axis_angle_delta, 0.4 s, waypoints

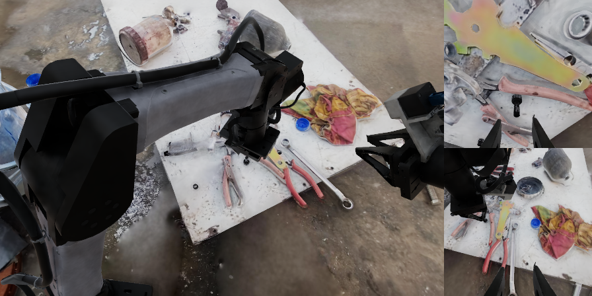R 278 -207 175, 57 58 -58, 70 -71 -1, 28. L 309 -8 50, -2 0 -100, -42 -91 1, 31. Camera 54 -7 562, 46 10 -88, 11 -99 -5

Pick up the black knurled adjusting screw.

right position: 0.0 0.0 0.0; rotation: 0.31 0.80 -0.52 0.1; gripper: 2.8
left position: -0.3 0.2 -2.0; rotation: 0.57 0.64 0.52 0.5; gripper: 3.0
